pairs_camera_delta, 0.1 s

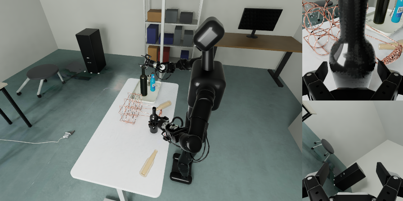R -117 -422 1653, -91 -36 23, 33 -93 -17, 87. L 21 147 1220, -49 -18 85, 84 -35 41, 87. Camera 1020, 0 -77 -64

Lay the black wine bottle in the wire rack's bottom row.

L: position x=-2 y=-1 z=+3 rotation rx=+0.3 ry=-0.4 rz=-0.3 grip=-42
